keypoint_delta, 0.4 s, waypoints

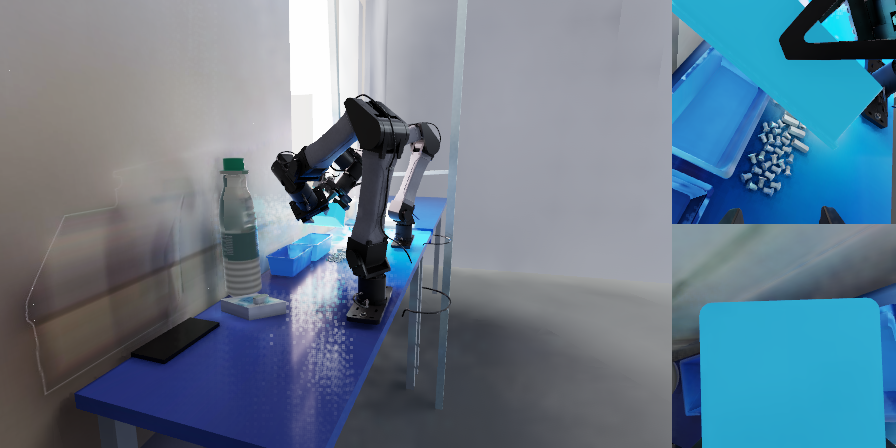R -39 199 1274, -62 76 -21, 43 55 72, 77. L -53 194 1139, 27 56 79, 87 -49 4, 41. Camera 350, 0 19 98, 100 0 0

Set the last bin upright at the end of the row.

R504493469480450518433433434 L503476460492433529506466527
